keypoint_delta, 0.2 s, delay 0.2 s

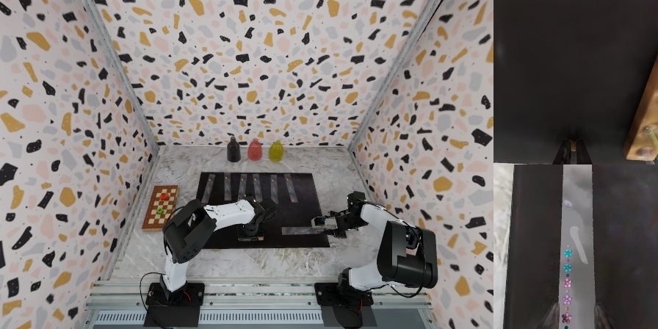R 327 842 354, -53 84 12, -2 -15 99, 31. L 20 859 321, -2 100 -3, 100 3 8, 5. Camera 878, 1 76 65, 100 -1 0

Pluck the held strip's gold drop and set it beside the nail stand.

R496509483490488476490503456 L498499500498500502507501504
